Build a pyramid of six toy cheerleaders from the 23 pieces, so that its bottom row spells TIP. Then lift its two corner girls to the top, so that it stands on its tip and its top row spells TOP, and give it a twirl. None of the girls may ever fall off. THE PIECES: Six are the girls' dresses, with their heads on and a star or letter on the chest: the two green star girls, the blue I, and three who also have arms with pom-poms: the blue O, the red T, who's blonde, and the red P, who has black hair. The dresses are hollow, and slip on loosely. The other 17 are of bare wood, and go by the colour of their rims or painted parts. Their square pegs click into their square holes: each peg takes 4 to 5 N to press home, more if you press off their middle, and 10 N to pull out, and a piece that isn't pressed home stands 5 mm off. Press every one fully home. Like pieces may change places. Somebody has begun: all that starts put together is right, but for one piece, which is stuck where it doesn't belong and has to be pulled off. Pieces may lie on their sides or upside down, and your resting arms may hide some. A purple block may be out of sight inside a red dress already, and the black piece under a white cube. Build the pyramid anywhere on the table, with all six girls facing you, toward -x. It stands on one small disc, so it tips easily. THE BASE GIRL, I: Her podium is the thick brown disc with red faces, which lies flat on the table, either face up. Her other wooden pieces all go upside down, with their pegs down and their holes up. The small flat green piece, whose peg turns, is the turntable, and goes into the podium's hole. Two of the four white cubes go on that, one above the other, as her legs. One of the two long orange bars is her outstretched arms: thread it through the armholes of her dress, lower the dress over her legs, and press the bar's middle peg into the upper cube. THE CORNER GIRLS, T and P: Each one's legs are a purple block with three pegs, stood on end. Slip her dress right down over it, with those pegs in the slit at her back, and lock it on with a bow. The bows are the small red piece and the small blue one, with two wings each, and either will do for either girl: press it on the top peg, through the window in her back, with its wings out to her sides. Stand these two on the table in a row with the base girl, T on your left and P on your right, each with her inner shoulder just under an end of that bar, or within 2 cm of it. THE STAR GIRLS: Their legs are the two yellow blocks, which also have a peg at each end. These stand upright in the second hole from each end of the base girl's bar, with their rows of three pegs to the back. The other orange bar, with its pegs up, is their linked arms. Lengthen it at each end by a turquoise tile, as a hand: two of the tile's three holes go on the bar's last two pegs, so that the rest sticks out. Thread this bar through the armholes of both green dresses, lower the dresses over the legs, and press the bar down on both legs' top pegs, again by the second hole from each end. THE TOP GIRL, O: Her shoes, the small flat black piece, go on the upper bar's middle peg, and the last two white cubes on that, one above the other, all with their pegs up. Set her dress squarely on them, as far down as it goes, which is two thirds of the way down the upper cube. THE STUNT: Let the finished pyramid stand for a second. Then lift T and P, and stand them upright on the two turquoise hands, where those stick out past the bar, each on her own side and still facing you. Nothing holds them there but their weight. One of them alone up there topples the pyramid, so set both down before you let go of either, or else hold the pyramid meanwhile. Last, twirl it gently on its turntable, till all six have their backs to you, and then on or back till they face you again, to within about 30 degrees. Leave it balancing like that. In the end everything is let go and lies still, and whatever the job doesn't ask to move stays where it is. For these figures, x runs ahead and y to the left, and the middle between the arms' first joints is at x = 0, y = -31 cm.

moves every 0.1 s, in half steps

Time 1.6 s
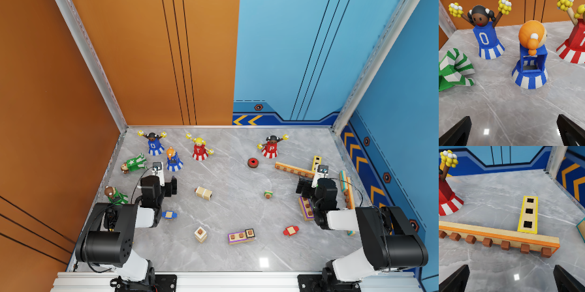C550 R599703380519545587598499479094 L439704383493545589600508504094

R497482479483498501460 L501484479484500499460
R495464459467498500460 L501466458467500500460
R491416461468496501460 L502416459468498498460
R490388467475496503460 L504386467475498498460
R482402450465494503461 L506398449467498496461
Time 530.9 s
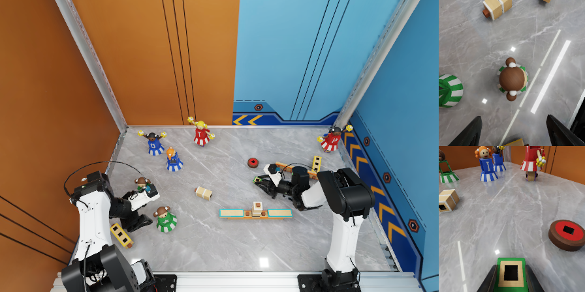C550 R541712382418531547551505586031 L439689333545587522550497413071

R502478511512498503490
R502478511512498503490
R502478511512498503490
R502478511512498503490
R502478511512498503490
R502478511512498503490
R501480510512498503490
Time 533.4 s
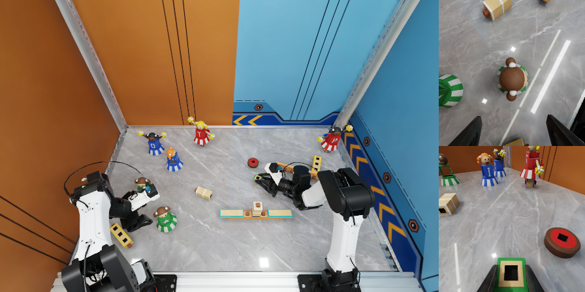C550 R541709384417527548550501586031 L439689333545587522550497413071

R502510508506502502490
R502512504
R501508503500500500490
R501508503
R501506503
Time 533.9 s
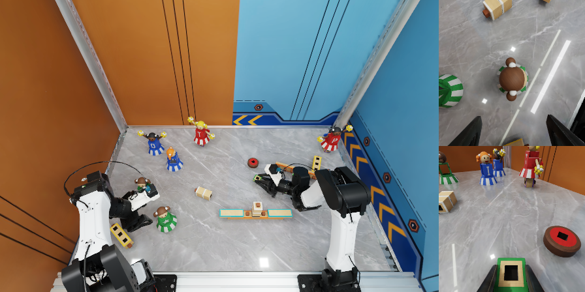C550 R541711384417526549550500586031 L439689333545587522550497413071

R502508501
R500504500
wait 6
R500502500500500500532
R500502500500500500532
R500502500500502500527
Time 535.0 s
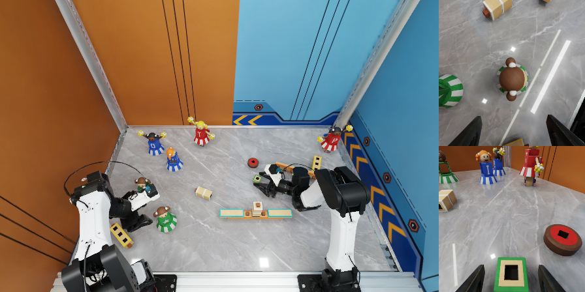C550 R541712385417526549550500586060 L439689333545587522550497413071

hold
hold
hold
hold
R501504498498500499500
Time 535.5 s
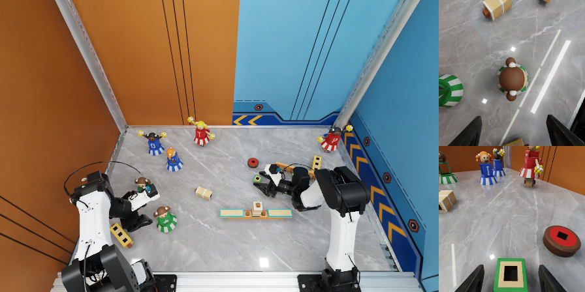C550 R541711385416525549550500586061 L439689333545587522550497413071

R500504496498498499500
R516500482
R531498470496494500500
R546496461493496500500
R550488458491498499500
R537474464486500496500
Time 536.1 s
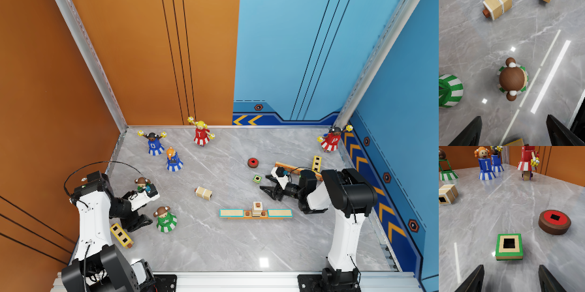C550 R548713381417528549552503586061 L439689333545587522550497413071

R525468471480500494500
R510456495475504487500
R503452514471508482500
R495462535467512470500
R491478540461514461500
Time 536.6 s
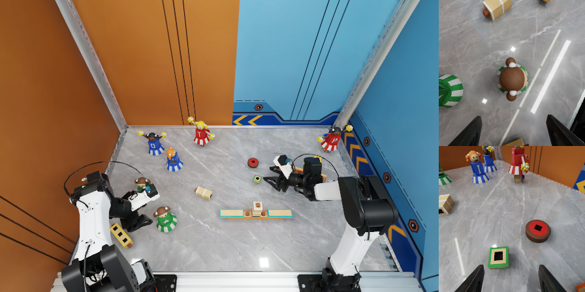C550 R551702385422537550556505583061 L439689333545587522550497413071

R486512522454510454500
R492534505450508449500
R498542485449506446500
R503546473450502444500
R508542458448500443500
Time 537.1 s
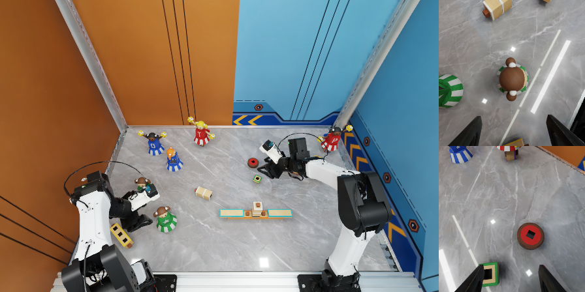C550 R545700394439567542560505580061 L439689333545587522550497413071

R512530448451496443500
R515514439454494442500
R519500434458490443500
R521502433463488443500
R525504435467486444500
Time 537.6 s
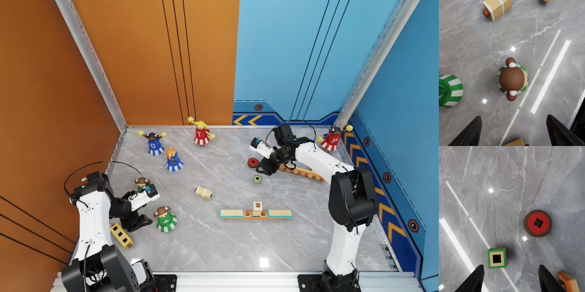C550 R543698390461588527557500582061 L439689333545587522550497413071

R523520441472488454500
R519528448478490467500
R516530456482492477500
R512524467486492481500
R504522472488492485500
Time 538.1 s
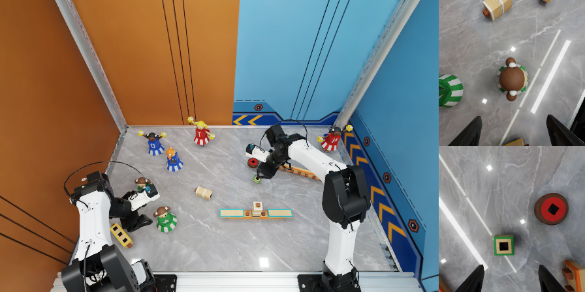C550 R545702386474595518553499585061 L439689333545587522550497413071

R499518476490492486500
R500510478492494490500
R503502481494496491500
R506498483494496494500
R506498483494498494500
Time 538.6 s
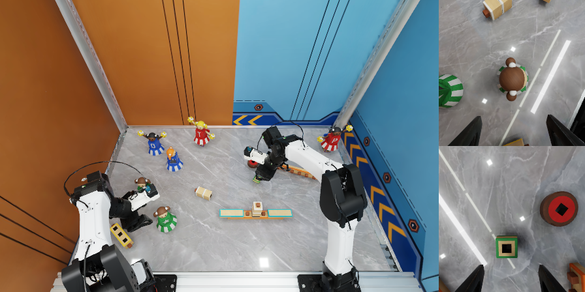C550 R544704385477596516551498586061 L439689333545587522550497413071

R505498482494496494500
R505498482494498494500
R505498482493498496500
R505498482493498496500
R505498482493498496500
R504498483493498496500
R504498483493498496500
R504498483493498496500
R504498483493498496500
R504498483493498496500
R502498485495498497500
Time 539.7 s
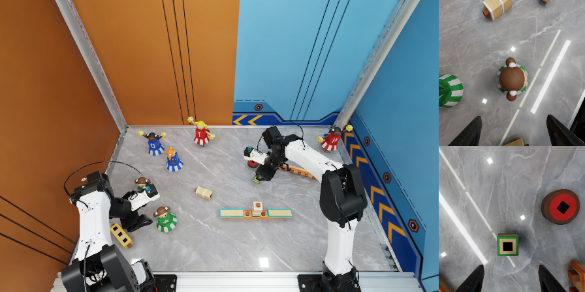C550 R544704384478596515551499586061 L439689333545587522550497413071

R503498488
R503498492
R502498494
R502498497
hold
R502498497
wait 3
R502498497
R493514503501498498500
R486526510503496499500
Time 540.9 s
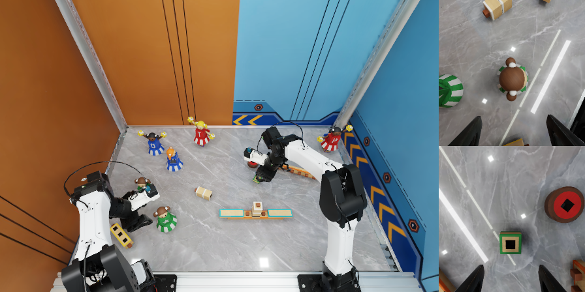C550 R544704383478597513550499586061 L439689333545587522550497413071

R484530511
R486536510
R490536508
R494530506
R495532504
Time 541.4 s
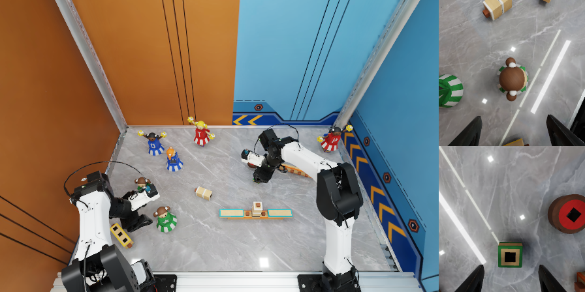C550 R542708384478597514549498587061 L439689333545587522550497413071

R496532502
R496534502
R497532501
R497532498496502500500
R496532495
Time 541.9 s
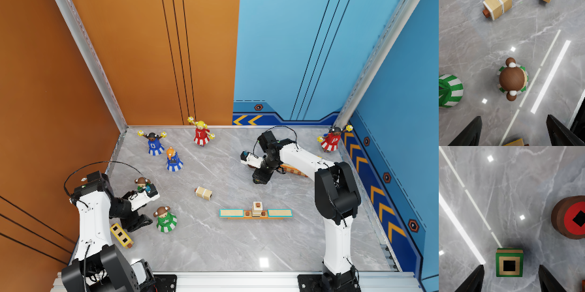C550 R542711384478597514549498587061 L439689333545587522550497413071

R497528493
R498522496
R499518497
R499516497
R499516497
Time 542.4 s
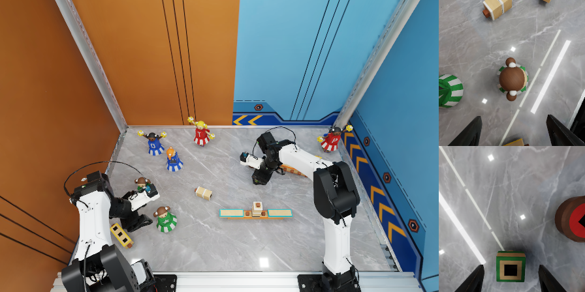C550 R542712384478597513548499588061 L439689333545587522550497413071

R500516496
R500516496
R500516496
R499516497
R499516497
R499512497
R499512497
R499512497
R499512497
R499512497
R499512497
R499510497
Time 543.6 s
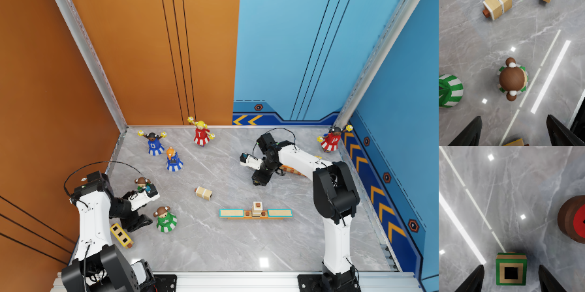C550 R542714384479597513549499587061 L439689333545587522550497413071

R499506497
hold
hold
hold
hold
R500498500500498500460
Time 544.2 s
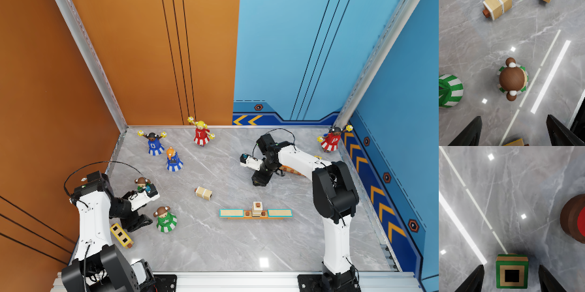C550 R542714384479597513549499587052 L439689333545587522550497413071

R500498500500498500460
R499498502500498500460
R499498502500498500470
R500498500500498500470
R499498502500498500470
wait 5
R502482494497500498490
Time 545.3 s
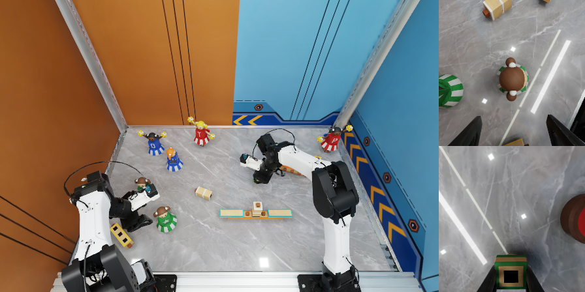C550 R542715384479597513549499587031 L439689333545587522550497413071

R506468487492500497490
R506454490492506497490
R509444494495510497490
R510442506495524497490
R513438517496538495490
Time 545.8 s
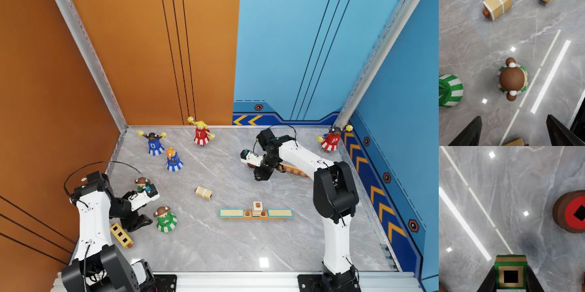C550 R542707384480597511554502584031 L439689333545587522550497413071

R511440535499550497490
R511452542499556494490
R513474544498558496490
R514486545499558497490
R513492527499544497490
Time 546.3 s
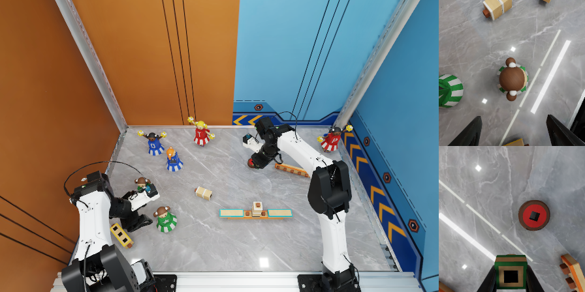C550 R541699393484597517574500567031 L439689333545587522550497413071

R512498529501540498490
R511500531503538499490
R511502535504536500490
R511500528506530499490
R510500525506522499490
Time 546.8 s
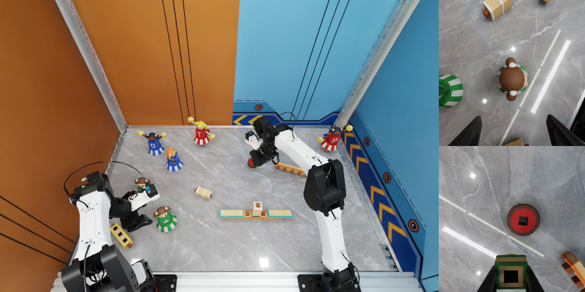C550 R542702398488597519586501551031 L439689333545587522550497413071

R507500526506518499490
R506502528507516500490
R507506526506516499490
R507506526506514499490
R507502526507512500490
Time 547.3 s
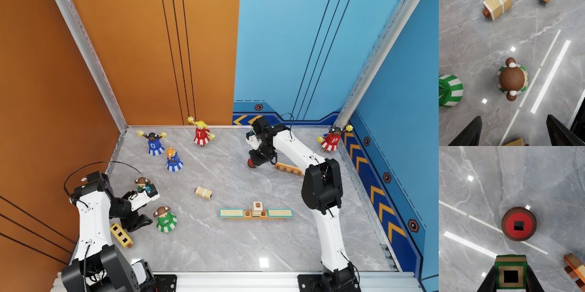C550 R542704400490598519590501544031 L439689333545587522550497413071

R507498523507510500490
R507492519507508500490
R505490518507506500490
R505490518507506500490
R505490518507506500490
R505490518507506500490
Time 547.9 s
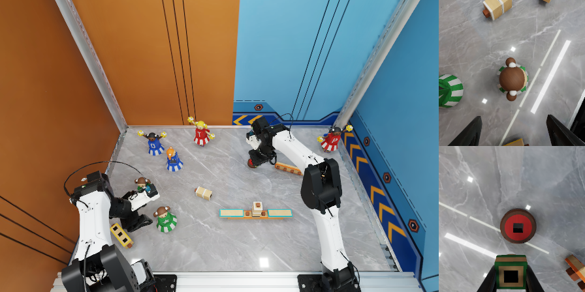C550 R542705400490598519590501543031 L439689333545587522550497413071

R505490518507504500490
R505490518507504500490
R505490518507504500490
R505490518507504500490
R505490518507504500490
R505490518507504500490
R505492515507504500490
R504494509
R504496505
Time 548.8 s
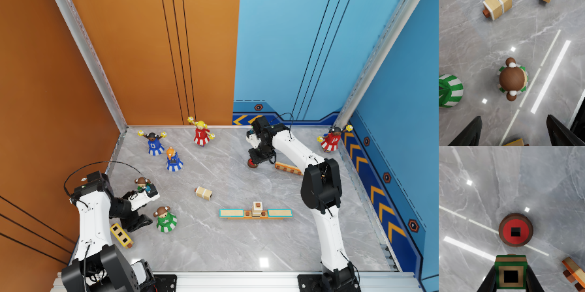C550 R542704402490597522591500542031 L439689333545587522550497413071

R503498502
R504498500
R504498500
hold
R503498499
R503498499
R503498499
R503498499
R503498499
R503498499
R498502511
R494506520498500499490
R492510523
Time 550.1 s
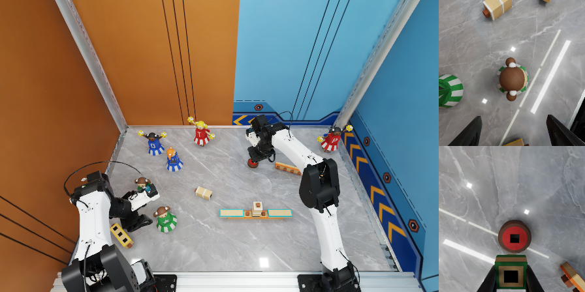C550 R541704404490597524591499541031 L439689333545587522550497413071

R496516514493500496490
R502516501492500495490
R503514499493500496490
R502514497
R501514498497500498490
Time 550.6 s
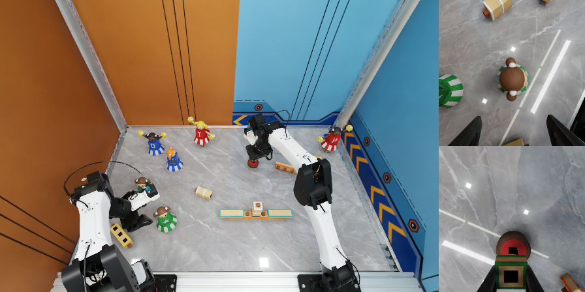C550 R539706408490597524591499541031 L439689333545587522550497413071

R499516502
R500514500
R503510499
R502506497
R502502497
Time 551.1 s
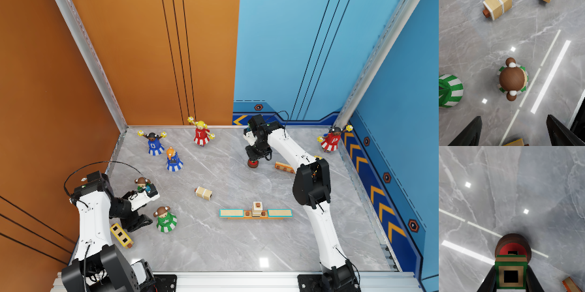C550 R539708409491597523591499541031 L439689333545587522550497413071

R501502498
R502502497
R502502497
R502502497
R502504497
R502502497
R499504497
R499502497
R502502497
R502502497
R502504497
R501502498
R502502497
R502502497
R502502497
R502502497
R499504497
R501504498
R502502497
R502502497
R499504497
R502504497
R507506497499500502490
R507506497
R505506496
R505498496
R504496498
R504492498
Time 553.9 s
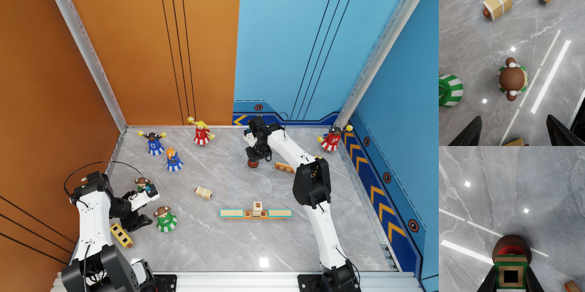C550 R540710409491597522591499541031 L439689333545587522550497413071

R502490497
R502488497
R502488497
R502490497
R502490497
R502488497
R502488497
R502488497
R502488497
R502488497
R502488497
R501488498
R500486500
R498484499
R498484499
R498484499
R498484499
R498484499
R498484499
R498484499
R498484499
R498484499
R498484499
R498484499
R498486499
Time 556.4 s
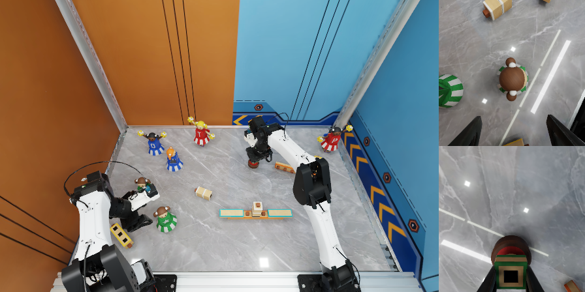C550 R540710408492597522591499541031 L439689333545587522550497413071

R498486499
R498492499
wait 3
R500502496
R500502496
R500502496
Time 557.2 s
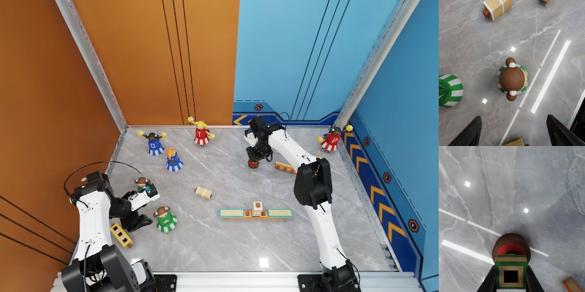C550 R540709408491597522591499541031 L439689333545587522550497413071

hold
hold
R497496501
R497496501
R498496503
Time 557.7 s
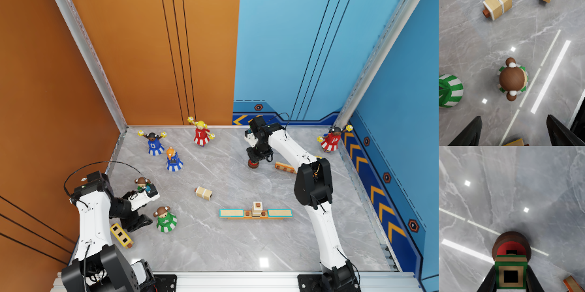C550 R541709407492597522591499541031 L439689333545587522550497413071

R497498505
R497498505
R497498505
R497498505
R497498505
R497498505
R497498505
R498498503
R498498503
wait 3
R501498503
R500498504
R500498504
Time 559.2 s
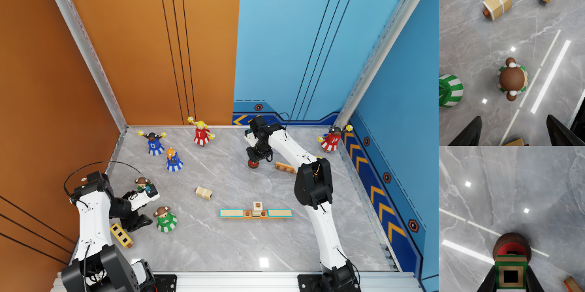C550 R540709408491597523591499541031 L439689333545587522550497413071

R500498504
hold
hold
hold
R501506503501500498490
R500510504
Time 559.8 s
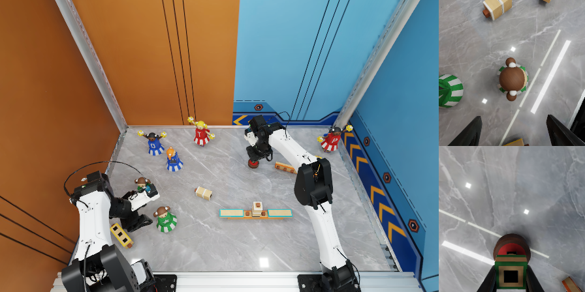C550 R540708409490597524591499541031 L439689333545587522550497413071

R500516500
R500520500
R501522498
R503528495
R504528493
R504524493495500497490
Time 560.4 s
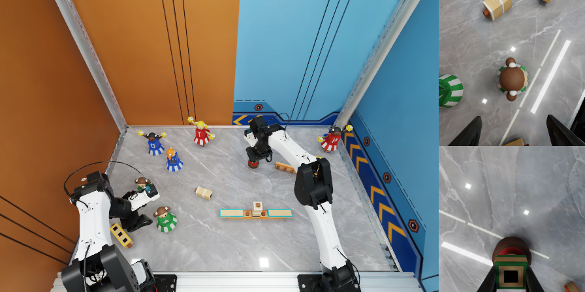C550 R540710409490597524591499541031 L439689333545587522550497413071

R504520493
R504518493
R504518493
R504518493
R504518493
R504518493
R504518493
R504518493
R504518493
R504518493
R504518493
R504518493
R504518493
R504518493
R504518493
R504518493
R504518493
R504518493
R504518493
R504516493
R503516492
R504516493
R503518492
R504518493
R504516493
R502506497498500499490
R501496498
R502496497
R503496495
hold
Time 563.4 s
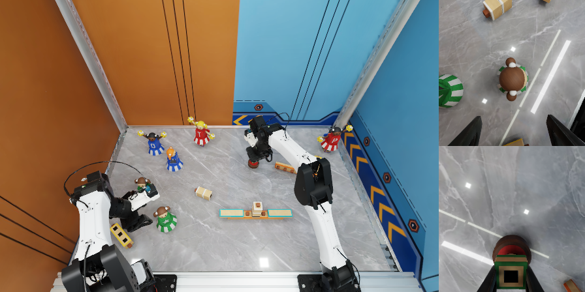C550 R540709409490597523591499541031 L439689333545587522550497413071

hold
hold
hold
hold
hold
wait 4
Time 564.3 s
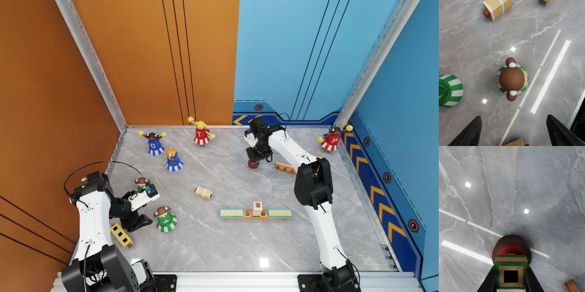C550 R540710408491597523591499541031 L439689333545587522550497413071

hold
R499494502
R501494503
R501494503
R501494503
R499494502
R499494502
R499494502
R499494502
R499494502
R499494502
R499492502
R498490503
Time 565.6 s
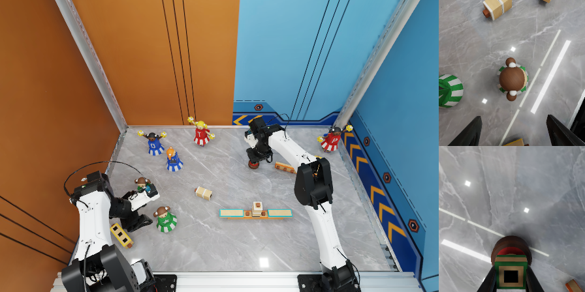C550 R541711408491597522591499541031 L439689333545587522550497413071

R498490503
R498490503
R498490503
R497490505
R498488506
R497488505
R498488506
R497488505
R498492503502500501490
R498496503
R498496503
R498496503
R498496503
R500496504
R500496504
R498496503
R498496503
R498496503
R498496503
R498496503
R498496503
R498496503
R498496503
R498496503
R498496503
R498496503
R498496503
R498496503
R499496502
R499496502
R499496502
R499496502
R499496502
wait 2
R503514495495500497490
R506534487490500496490
R508550479487500494490
R511568471481500493490
R514582466478500490490
R516594460473500490490
R516592460474500488490
